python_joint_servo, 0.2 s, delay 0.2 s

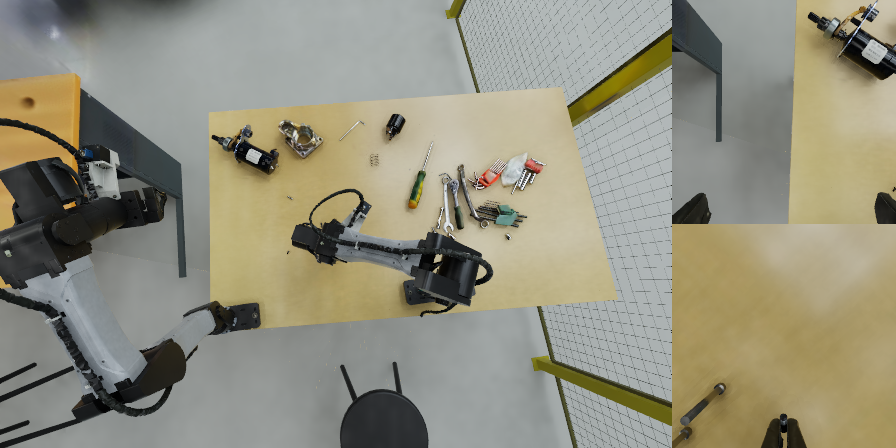R joints 64 106 68 -58 24 109, 195 -73 56, 32 -27 -91, -68 -73 -3, 6. L joints 13 77 99 -84 6 12, 277 355 324, 48 0 -88, -1 -100 0, 93. Camera 62 -18 915, 18 -3 -98, -14 -99 0
right.servo_j([1.112, 1.857, 1.191, -1.016, 0.425, 1.896])
right.gripper.move(0.006)
left.servo_j([0.218, 1.345, 1.725, -1.457, 0.106, 0.202])
left.gripper.move(0.093)

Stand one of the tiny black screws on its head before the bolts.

right.servo_j([1.441, 2.040, 1.187, -0.736, 1.007, 1.683])
right.gripper.move(0.000)
